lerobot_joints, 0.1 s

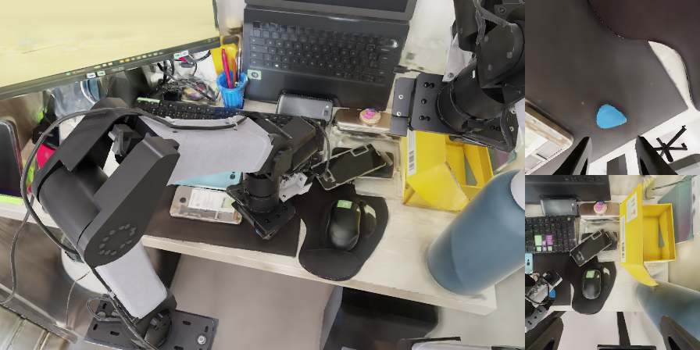R joints 16 77 99 -85 8 13, 269 -154 310, 47 0 -89, 2 -100 1, 92. L joints -33 93 54 -52 2 4, 215 67 34, -3 -1 -100, -61 -79 3, 41. Camera -119 -4 715, 54 12 -83, 21 -98 0
{"right_j1.pos": 15.7, "right_j2.pos": 76.5, "right_j3.pos": 99.4, "right_j4.pos": -85.4, "right_j5.pos": 7.6, "right_j6.pos": 12.9, "right_grip.pos": 100, "left_j1.pos": -33.3, "left_j2.pos": 92.5, "left_j3.pos": 54.3, "left_j4.pos": -52.0, "left_j5.pos": 2.4, "left_j6.pos": 4.1, "left_grip.pos": 45}

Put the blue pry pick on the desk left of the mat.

{"right_j1.pos": 15.7, "right_j2.pos": 76.5, "right_j3.pos": 99.4, "right_j4.pos": -85.4, "right_j5.pos": 7.6, "right_j6.pos": 12.9, "right_grip.pos": 100, "left_j1.pos": -33.3, "left_j2.pos": 93.3, "left_j3.pos": 55.2, "left_j4.pos": -51.4, "left_j5.pos": 1.0, "left_j6.pos": 3.6, "left_grip.pos": 45}
